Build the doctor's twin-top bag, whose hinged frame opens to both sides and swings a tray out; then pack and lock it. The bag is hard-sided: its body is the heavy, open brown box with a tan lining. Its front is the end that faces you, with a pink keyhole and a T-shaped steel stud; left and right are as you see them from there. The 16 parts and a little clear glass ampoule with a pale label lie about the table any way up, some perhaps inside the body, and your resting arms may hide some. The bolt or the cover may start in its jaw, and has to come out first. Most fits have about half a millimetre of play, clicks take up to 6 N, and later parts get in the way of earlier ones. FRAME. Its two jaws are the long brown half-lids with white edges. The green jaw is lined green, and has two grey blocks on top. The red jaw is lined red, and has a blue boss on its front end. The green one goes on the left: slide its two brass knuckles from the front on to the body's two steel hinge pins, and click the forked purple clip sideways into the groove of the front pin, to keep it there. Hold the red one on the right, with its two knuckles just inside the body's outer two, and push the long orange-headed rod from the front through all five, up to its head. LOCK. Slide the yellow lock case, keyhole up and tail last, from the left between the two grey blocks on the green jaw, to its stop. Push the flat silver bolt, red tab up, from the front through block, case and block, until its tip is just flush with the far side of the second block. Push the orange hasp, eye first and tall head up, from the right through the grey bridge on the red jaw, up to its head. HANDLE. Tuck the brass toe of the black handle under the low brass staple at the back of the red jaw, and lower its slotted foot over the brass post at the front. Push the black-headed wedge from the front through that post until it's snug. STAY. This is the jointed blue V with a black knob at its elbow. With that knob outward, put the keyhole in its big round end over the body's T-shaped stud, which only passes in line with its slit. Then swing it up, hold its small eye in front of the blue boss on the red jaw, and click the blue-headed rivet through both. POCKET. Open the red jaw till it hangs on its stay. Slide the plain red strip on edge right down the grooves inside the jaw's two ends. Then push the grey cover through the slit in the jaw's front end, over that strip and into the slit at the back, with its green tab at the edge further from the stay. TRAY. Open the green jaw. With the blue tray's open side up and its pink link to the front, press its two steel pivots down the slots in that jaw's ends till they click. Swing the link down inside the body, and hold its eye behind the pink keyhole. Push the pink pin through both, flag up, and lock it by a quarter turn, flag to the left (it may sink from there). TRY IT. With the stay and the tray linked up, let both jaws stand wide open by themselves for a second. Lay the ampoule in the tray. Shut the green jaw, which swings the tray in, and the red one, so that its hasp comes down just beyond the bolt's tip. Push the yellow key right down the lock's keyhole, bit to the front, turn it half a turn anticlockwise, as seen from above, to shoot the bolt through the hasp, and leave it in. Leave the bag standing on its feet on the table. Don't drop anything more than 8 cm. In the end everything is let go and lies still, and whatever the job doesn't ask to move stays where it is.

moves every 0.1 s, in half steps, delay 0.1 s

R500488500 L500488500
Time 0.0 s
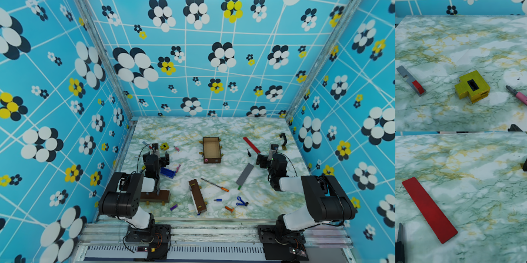C549 R598704377512543589599499487092 L439700378489536593599508509092

R500478500 L500476500
R500454500 L500452500
R499432503 L501426504
R494398506500498500500 L506396506499502498500
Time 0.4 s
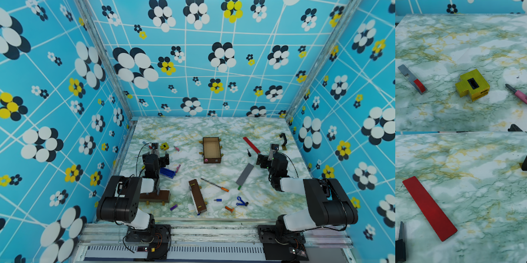C549 R598701376512544589599499487092 L439697378489537592599508509092

R489384502494498502500 L514384503492502498500
R467394490477494505500 L532402491474506493500
R446418476459490507500 L548432478456508488500
R435450449443488508500 L556470454439510487500
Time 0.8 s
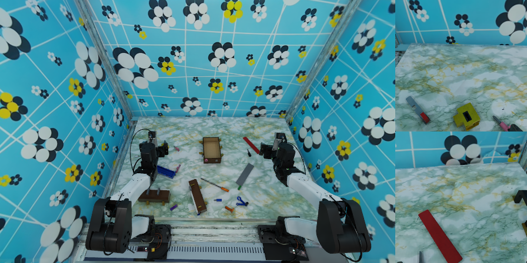C549 R596679379509541591599501489092 L442674381492533594600506507092

R441468424433490508500 L553490432432508487500
R454474394432492506500 L545488401430506488500
R462468377434494505500 L539478381431506490500
R475472371442496502500 L523474375438504493500
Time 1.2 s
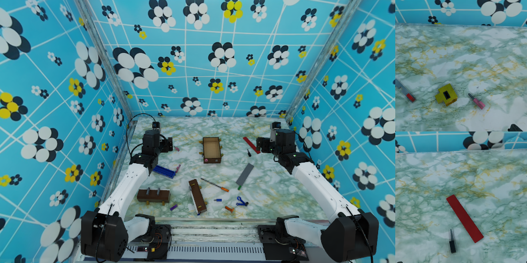C549 R585666373500560580600504497092 L451665375499556583600501500092

R484476374450498500500 L513480374446502495500
R494484382454500499500 L505490380451500499500
R501482385460500497500 L501490382456500498500
R506476389465500497500 L498480387461500499500
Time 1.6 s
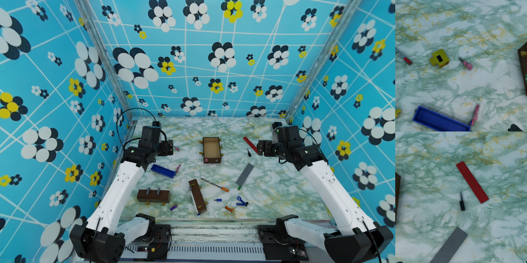C549 R581659359497575566600505499092 L454658360502573568600498498092

R507472390469500496500 L493474387464498500500
R510472398472500497500 L492476393469498501500
R511478407475500495500 L490482404472498501500
R513484417478502495500 L487488415477498501500
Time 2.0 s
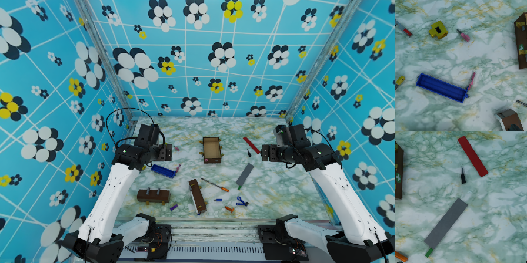C549 R581654346496583556600505500092 L455653347503582557600498498092

R513488429481502496500 L487488429479498502500
R514488441485502495500 L492488441484500501500
R513490453488502496500 L494490454488500500500
R510490460491500497500 L494494461490500499500
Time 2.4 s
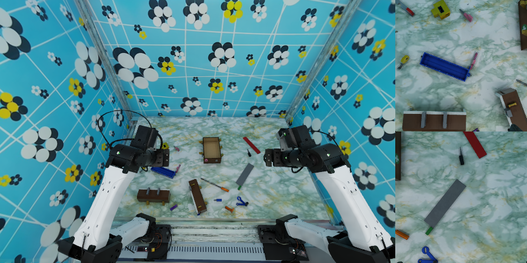C549 R581652338497587549600504500092 L453651339502587550600498498092

R510490465491502497500 L493494464490498499500
R509490466491502497500 L494490466490498499500
R509488466491500497500 L494486466493498500500
R510490467491500497500 L495490467491500501500
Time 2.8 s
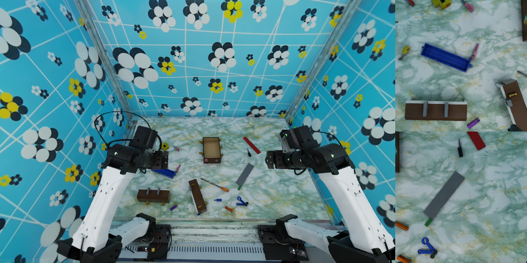C549 R582651335497588546600503500092 L453650335502589546600499498092

R507494471492500496500 L496494472491500501500
R506498477489500495500 L495496477489500502500
R506500480487500494500 L497498481488498503500
R506498484488502493500 L497500485489498502500
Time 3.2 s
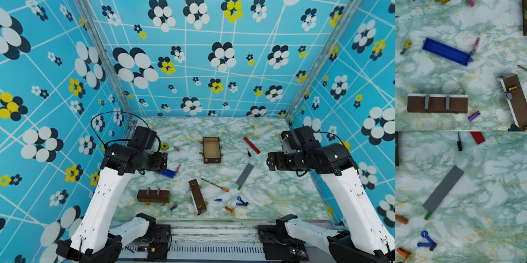C549 R582650332498590544600502501092 L452649333502590544600499498092

R506498487492502496500 L498500487492498503500
R507498486495502496500 L496498486
R508498487 L495496489
R508496487 L493496490
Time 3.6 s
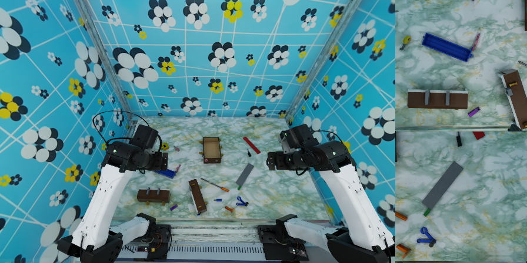C549 R582650332498591541600502500092 L453650332501591541600500498092

R507496488 L495498492
R507496488 L495498492
R507496488 L495496492
R507496488 L495496492
R507496488 L495496492
R508496490 L495496492
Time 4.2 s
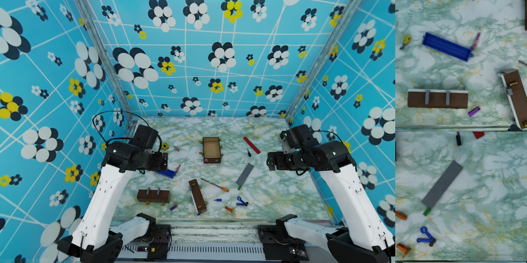C549 R582650332499591541600502500092 L453650332501591541600500498092

R506498494 L495496492
R504500495 L496498493
L497500495
L496500498
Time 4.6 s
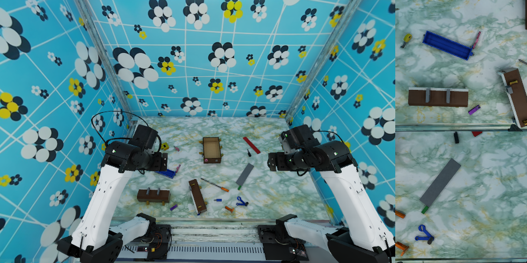C549 R583650331500592540600501500092 L452649331501592540600500499092

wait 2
R503498501503500501500 L497498499503500501500
R503498501506500501500 L496498501506500498500
R499492510513500501500 L499492510513500498500
R496486519517500501500 L505486518518502498500
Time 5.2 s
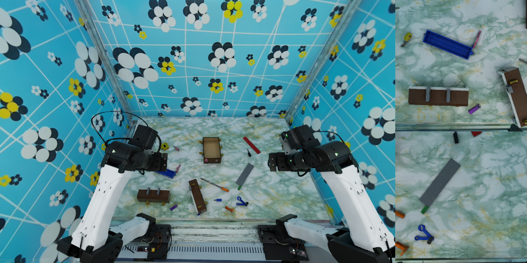C549 R583649330500591541600501499092 L452649331501591541600499499092

R487470547525498498500 L512468544527502501500
R480456571533498495500 L519452569534502504500
R475440586537500495500 L526438583539502505500
R474432591540502495500 L528428590542498506500
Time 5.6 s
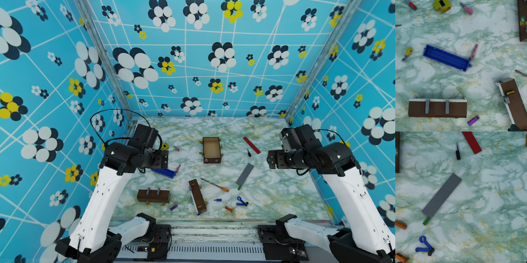C549 R581645335500586551600499502092 L454645336501587550600500497092

R478438579536504496500 L523436576538496504500
R482446564531504496500 L517444563534494504500
R487458549525504498500 L509456547527494501500
R490466543521504498500 L509462539523496502500
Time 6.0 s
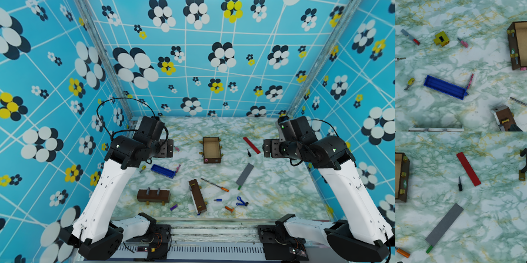C549 R577636346502577564600496502092 L458637346499577564600504497092

R495476532514504500500 L504472528516496499500
R495484525510504501500 L504480521512498500500
R495490518508502502500 L503486515509498499500
R495492515507502503500 L502488513509498499500
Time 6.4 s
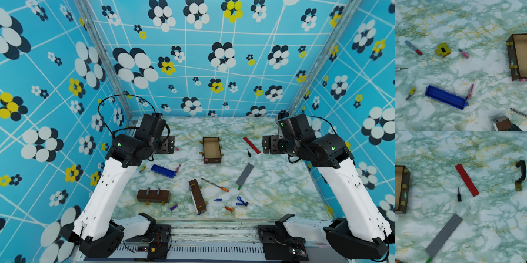C549 R577635348503574567600495501092 L459635348498575566600505498092

R495492515507502503500 L503488512509498499500
R497494514 L503488512508498497500
R497494514 L505490511506500498500
R496494512 L502490511506500498500
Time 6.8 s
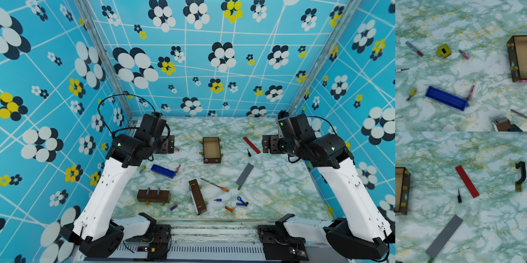C549 R577634348503574568600496500092 L459634349498574567600505498092

R496494512 L502490511506500498500
R496494512 L504490509506500498500
R496494512 L505490511506500498500
R496494512 L504490509506500498500
R496494512 L504490509506500498500
R496494512 L502490511506500498500
R498496511 L504490509506500498500
R497498509 L504490509506500498500
R497498509 L504492509506500498500
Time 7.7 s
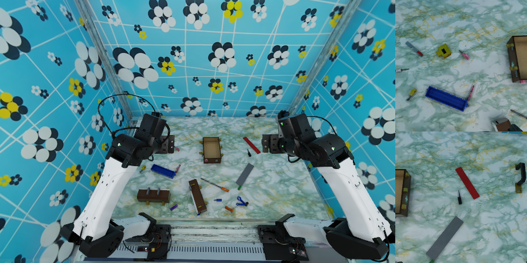C549 R576634348503573568600496500092 L459634349498574567600505498092

R498498508 L502490511506500498500
R498498508 L502490511506500498500
R498498508 L504490509506500498500
R498498508 L504490509506500498500
R498498508 L504490509506500498500
R498498508 L502490511506500498500
R498500508 L504490509506500498500
R499500506 L504492509506500498500
R499502503 L504492509506500498500
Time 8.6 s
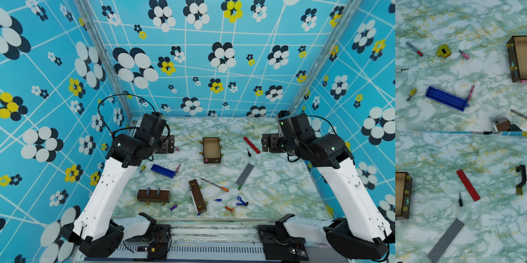C549 R576633349503572569600497500092 L459634349498574567600505498092

R499504503 L502492511506500498500
R499504503 L502490511506500498500
R499504503 L498502511503498501500
R501504502 L494516509498498501500
R501504502 L487538506491500504500
R501504502 L479562504483500507500
R501504502 L476576496477502508500
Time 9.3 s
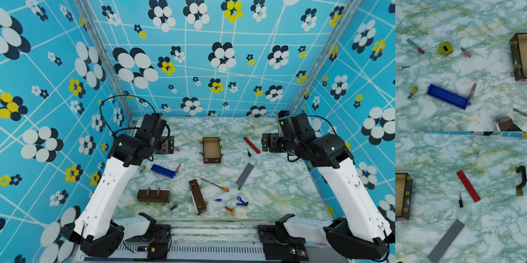C549 R576633349503572569600497500092 L457638349496577564600506499092

L477582491474504508500
R500504500 L477582487473504506500
R498504501 L483558489481504503500
L483558482481504500500
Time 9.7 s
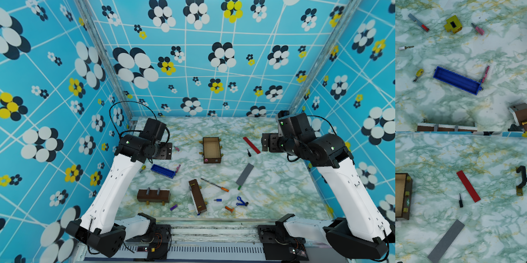C549 R576633350503572569600497500092 L453650347491585552599511499092

L480566477478506500500
L475582469471504500500
L484558479480504499500
L488556474479506497500
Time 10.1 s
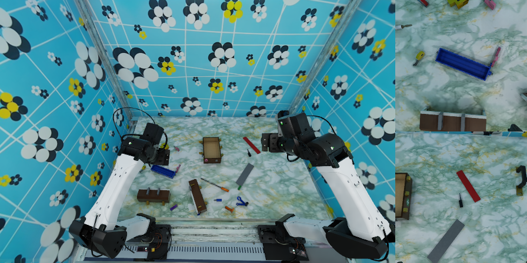C549 R576633350503572569600497500092 L449661344489591540599513498092

L484562468476504496500
L477578458469502496500
L485558467478504495500
L488556460477504494500
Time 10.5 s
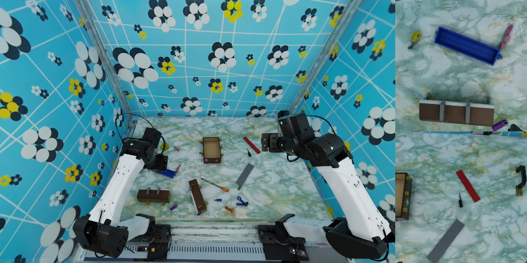C549 R576633350503572569600496500092 L445670339489596528599512497092

L488560453476504492500
L483574442468502492500
L489554454477502494500
L493552452477502491489
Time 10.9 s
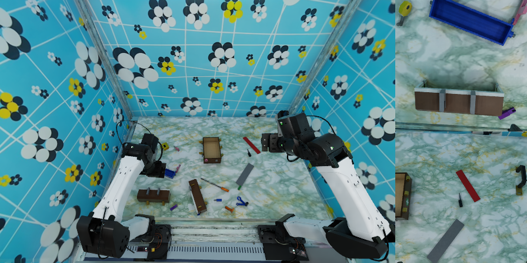C549 R576633350503572569600496500092 L443680333491599514599510496092

L493550449476502489489
L492556443473500489494
L495544453479500490500
L500536460483502489500
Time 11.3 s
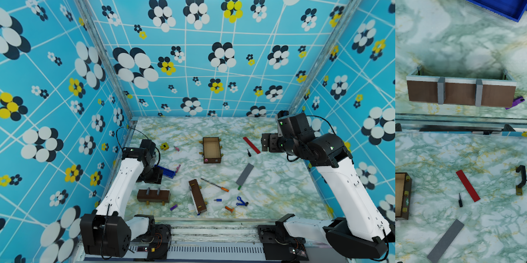C549 R576634350503572569600496500092 L440687327493600503600507497082

L502530463486502490500
L501528466489502490500
L502524470490500492500
L502520475492500491500
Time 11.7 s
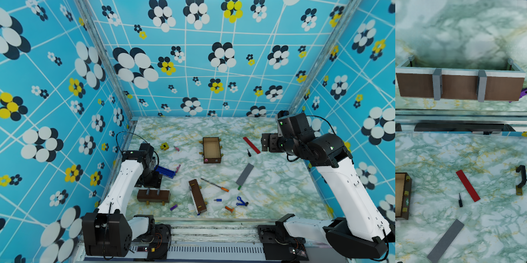C549 R576634350503572569600496499092 L440691322496600496600504496082

L504520481493500493500
L505522485496500493500
L506524487497502495500
L504524488
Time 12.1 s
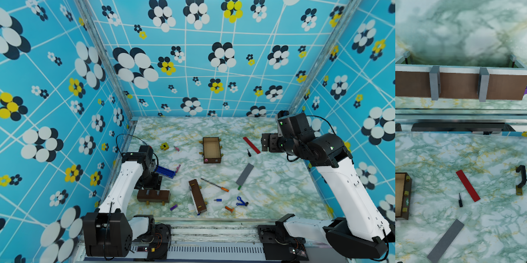C549 R576634350503572569600496499092 L440694321497600494600503497082

L503518491
L503512491
L503508491
L504506488
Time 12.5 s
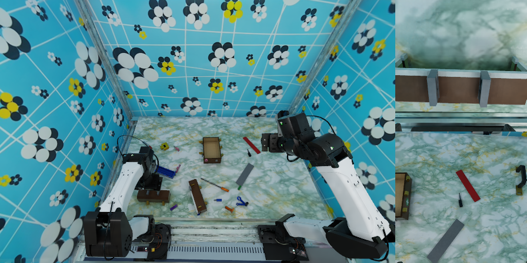C549 R576634350503572569600496499092 L440696321497600494600502496082

L504506488
L504508488497500495500
L504506488497500495500
L504506488497500495500
L503506486
L503506486
L503506486
L503506486
L503506486
L504506488
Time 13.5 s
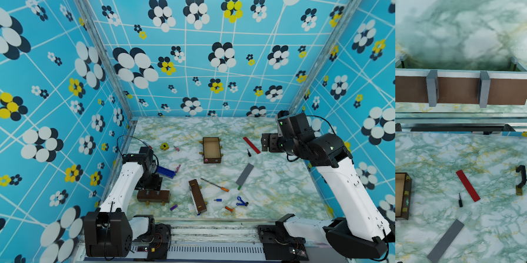C549 R576634350503572569600496499092 L440696321498600494600501497082

L504504492
L501502494
L501502497
L501502497
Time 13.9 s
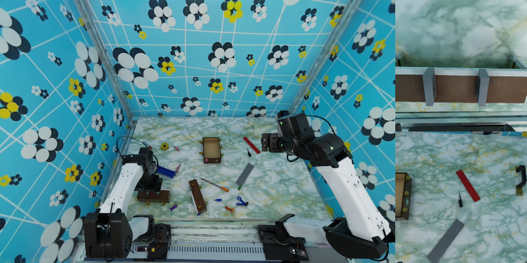C549 R576634350503572569600496499092 L440696320500600494600500496082

L501502497
L501502497
L501502497
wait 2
L502510496
L502522496
L503530498500502500500
L503530505
L504526509
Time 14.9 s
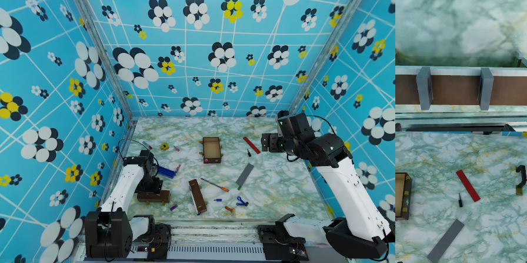C549 R576634350503572569600496499092 L440700318500600491600500496082

L503522512
L503516512
L504516509
L503518508
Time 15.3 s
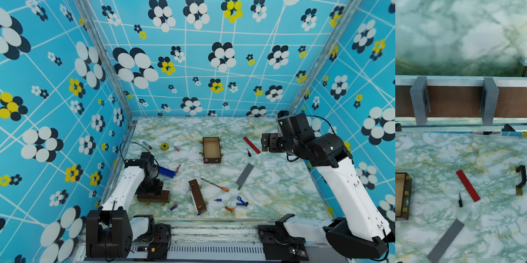C549 R576634350503572569600496499092 L440703318500600492600500496082

L503520505
L503516508
L503510508
L503506508
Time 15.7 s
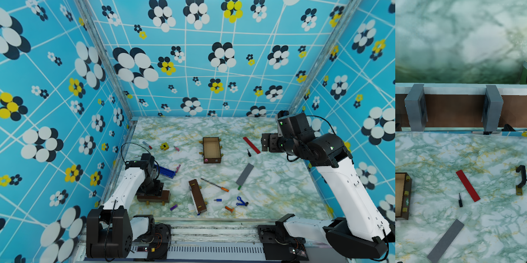C549 R576634350503572569600496499092 L440706318500600493600500496082

L503504505
L503502505
L503502505
L502502503
L502502503
L503502505
L505502504
L505502504
L502502503
L502502503
L502502503
L505502504
L505502504
L502502503
L502502503
L502502503
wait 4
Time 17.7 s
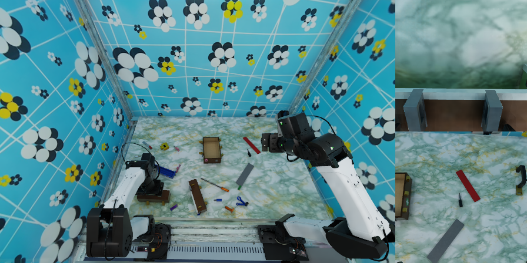C549 R576634350503572569600496499092 L440706319500600493600500496082

hold
hold
L500498500500500500460
L500498500500500500460
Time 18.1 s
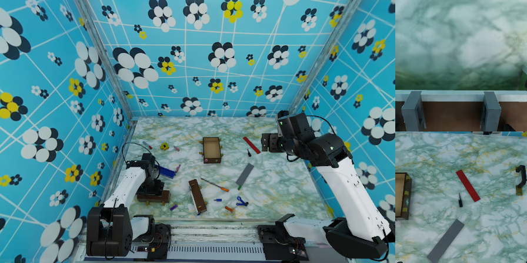C549 R576634350503572569600496499092 L441706319500600493600500495073

L500498500500500500460
L500498500500500500460
L500498500500500500460
L500498500500500500460
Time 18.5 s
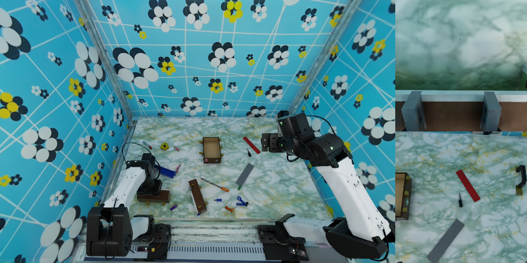C549 R576634350503572569600496499092 L441706319499600493600500495061

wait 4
R507502510499502506500 L500488500
R512502518500504512500 L500476500
R507510536501504523500 L503454505500502500490
R496516548500504533500 L505436511502504499490
R474532570500504550500 L525428546506524491490
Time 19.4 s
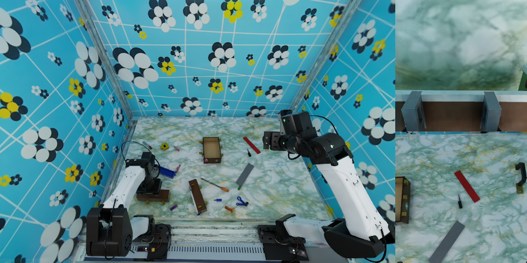C549 R579635352502573569600502495092 L441703320500600493600500495061

R453542586499506568500 L543428572507542486490
R433560594497508583500 L566434600508560480490
R415566596497510593500 L578440616511570476490
R397572584494510600500 L591446620516576473490
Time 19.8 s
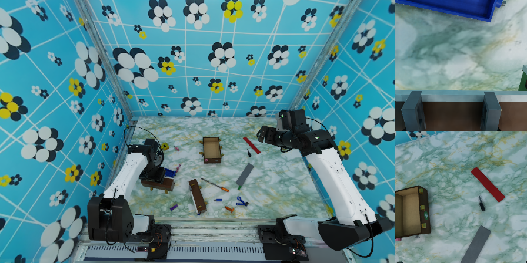C549 R575646363487575565595528487092 L447692333505600498597495475061

R388570574491510604500 L597450618518580474490
R380570555488508601500 L606456614520582472490
R378568544484508599500 L613460615522584471490
R376564526480506594500 L622468609526586471490
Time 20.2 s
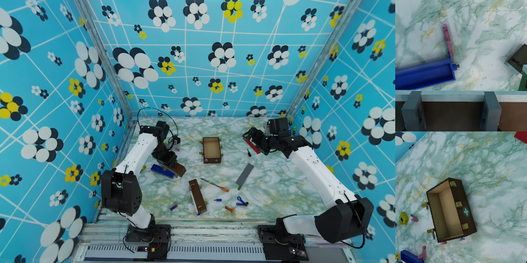C549 R561665371460570559572564473092 L463685354517599502579488440061

R371562511478504591500 L629472602528588470490
R370558495477500585500 L638478594530590469490
R371552486476500580500 L647482593533590466490
R386534486480498568500 L632488574531582470490
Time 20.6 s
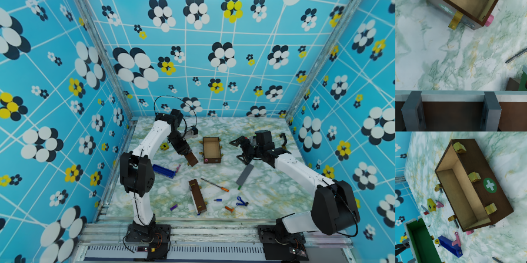C549 R543684370437560549543580457092 L482682372530595504545489411061

R400518487483498559500 L618492556529572471490
R423496496492498546500 L589496537522556476490
R437490498495498537500 L569500529519544478490
R452488500499498527500 L545508521513528484490
